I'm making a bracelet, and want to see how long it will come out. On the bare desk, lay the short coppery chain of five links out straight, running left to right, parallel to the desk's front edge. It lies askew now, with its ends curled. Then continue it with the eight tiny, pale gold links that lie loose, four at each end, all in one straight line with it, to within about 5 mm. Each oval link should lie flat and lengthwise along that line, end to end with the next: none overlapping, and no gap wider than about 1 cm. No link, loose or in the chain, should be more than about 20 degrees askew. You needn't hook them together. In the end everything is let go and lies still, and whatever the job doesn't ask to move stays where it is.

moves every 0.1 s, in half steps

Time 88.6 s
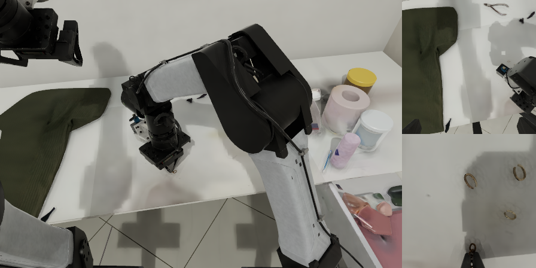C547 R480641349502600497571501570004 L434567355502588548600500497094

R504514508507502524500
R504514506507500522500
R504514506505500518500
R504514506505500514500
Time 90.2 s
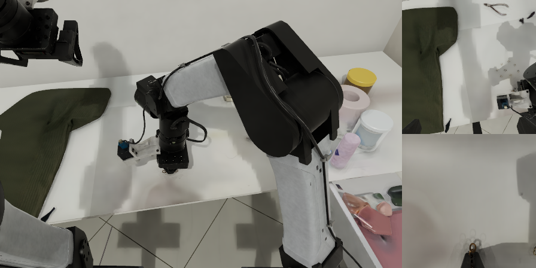C547 R480640348487599498484500599004 L434567355502588548600500497094

R505494516508476496500
R505474516506488494500
R509470518505498486500
R513466521503506480500
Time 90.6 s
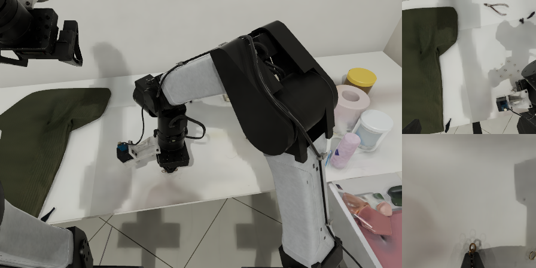C547 R479640349490599498478500598004 L434567355502588548600500497094

R515474519503512478500
R517482513503516478500
R518490509505514482500
R518492509505510488500
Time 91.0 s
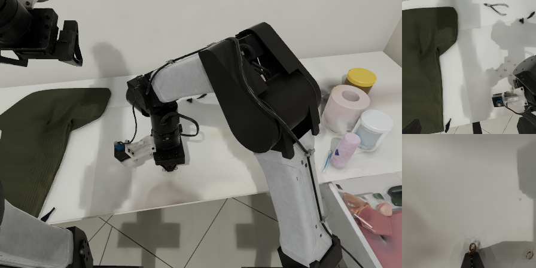C547 R479641350498600497482502598004 L434567355502588548600500497094

R516494509504508492500
R516496509504506494500
R516496509504504494500
R516496509504504494500
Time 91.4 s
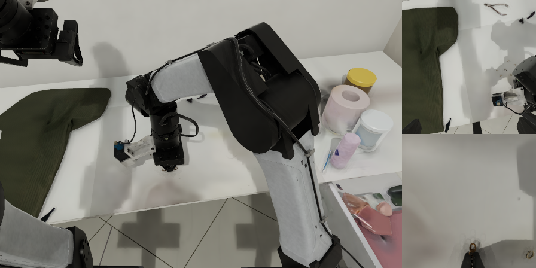C547 R479641350498600497484502599004 L434567355502588548600500497094

R516496509504504494500
R516496509504504494500
R516496509504502494500
R514496507502502494500
R512496507502502494520
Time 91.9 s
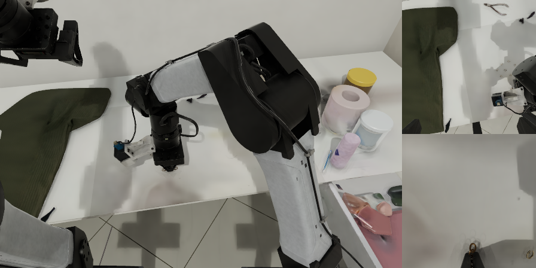C547 R480641350498600497484502599008 L434567355502588548600500497094

R512496505502502494520
R510496506504502496512
R502496506
R500496504
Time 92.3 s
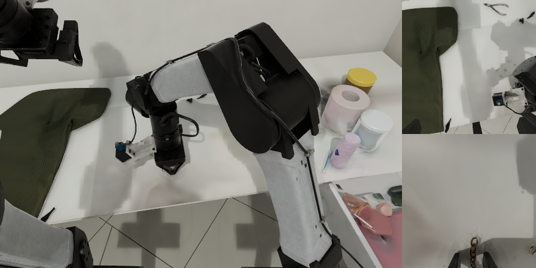C547 R481641350501600498485502599023 L434567355502588548600500497094

R502498504
R502498504
R500498504
R500496504
R500498504
R500498504
R500498504
R500498504
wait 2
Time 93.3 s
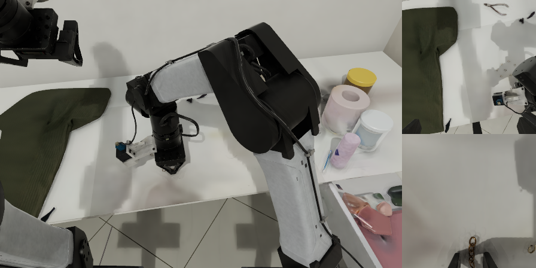C547 R481641350501600499485501599023 L434567355502588548600500497094

hold
R500492500
R500488500
R498468502
R496448504
R485442519
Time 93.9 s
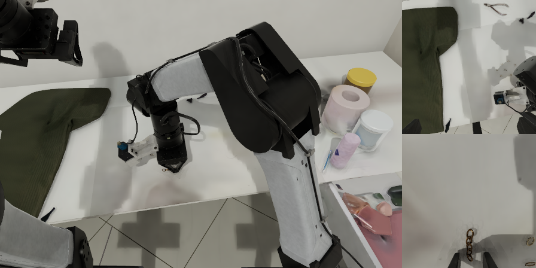C547 R482639351504600500485501599023 L434567355502588548600500497094

R472438537498498506500
R466456548498498506500
R470484545492496504500
R481514527488494499500
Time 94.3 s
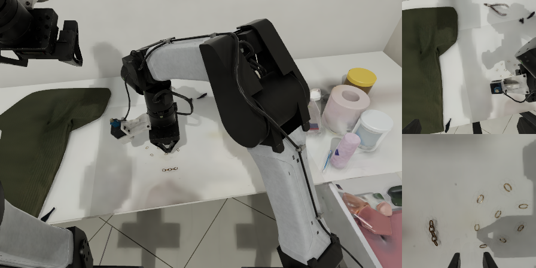C547 R478633362501600504487497599023 L434567355502588548600500497094

R485524515488494499500
R486526501490494502500
R484526497494494504500
R484522495496494504500
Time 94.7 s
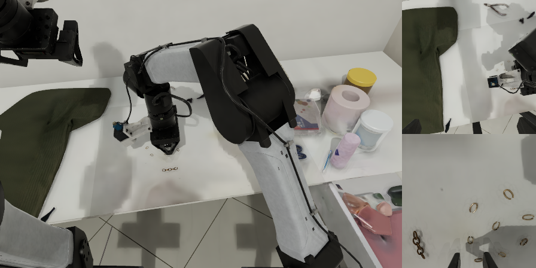C547 R478638363503600501487499599023 L434567355502588548600500497094

R484520495496494506500
R486522493494494504500
R486520493494494504500
R486516491494494504500
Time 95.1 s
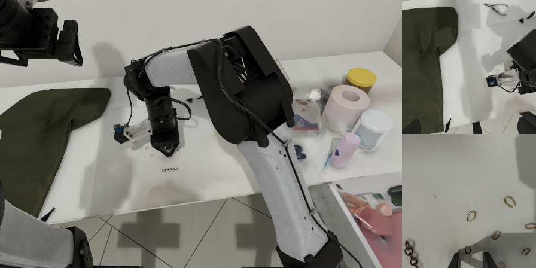C547 R478640364503600501487499599023 L434567355502588548600500497094

R486510491494494504500
R488506491494494504500
R488506491494494504500
R488506491494494504500
R486506491494494504500
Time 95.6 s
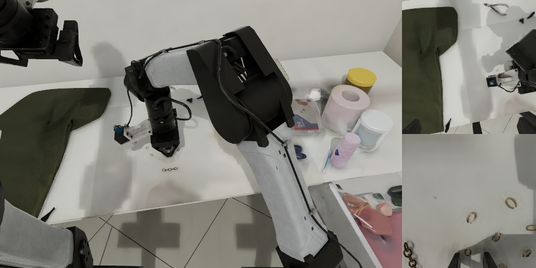C547 R478641364503600501486499599023 L434567355502588548600500497094

R488506491494496504500
R488506491496498504500
R488506491496498504500
R490506492496498504500
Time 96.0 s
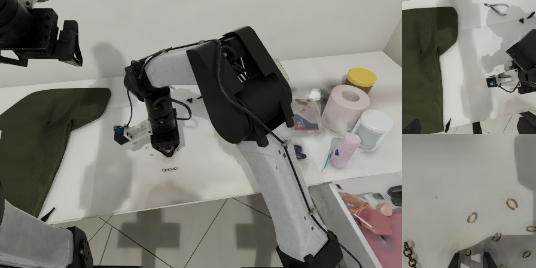C547 R478641364503600501485499599023 L434567355502588548600500497094

R492506494
R494504496
R494504496
R496504496
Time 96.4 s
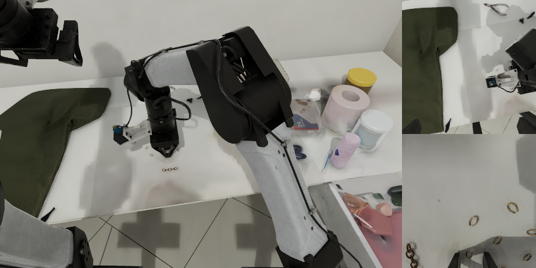C547 R477641363501600500485500599023 L434567355502588548600500497094

R498504498
R498504498
R498504498
R498504498
R498504498
R498504498
R500504498
R500504498
R500504496
R500506496498502500483
R500508496498502500483
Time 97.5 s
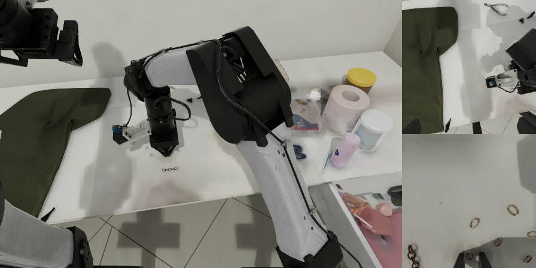C547 R476641363500600499485501599010 L434567355502588548600500497094

R502506498500500498491
R506506496
R506504496
R506502496
R510482490498500496500
R517462487496500494500
R527448475498500496500
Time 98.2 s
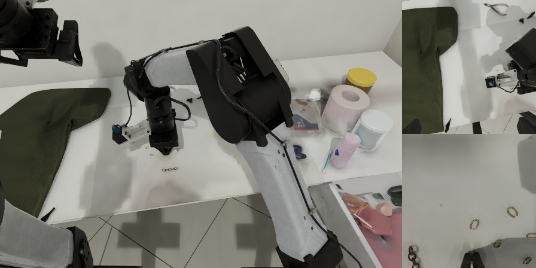C547 R476641362500600498485502599005 L434567355502588548600500497094

R538434466502500498500
R548432458508500500500
R556430455512500503500
R543442474516500507500
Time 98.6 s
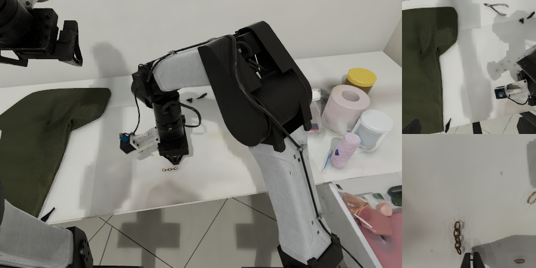C547 R484638353503600493485507599005 L434567355502588548600500497094

R529460489518500509500
R514482505518500507500
R509494512514500505500
R505488518514500505500
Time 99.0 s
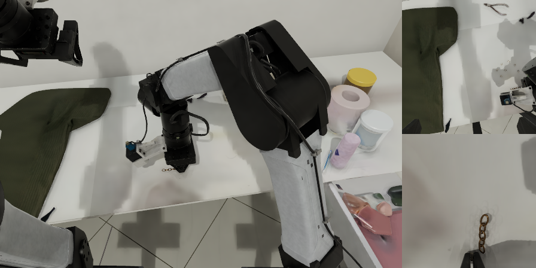C547 R487641349502600494485507599005 L434567355502588548600500497094

R503486518514500503500
R507488514512500503500
R507490512510500500500
R507490512510500500500
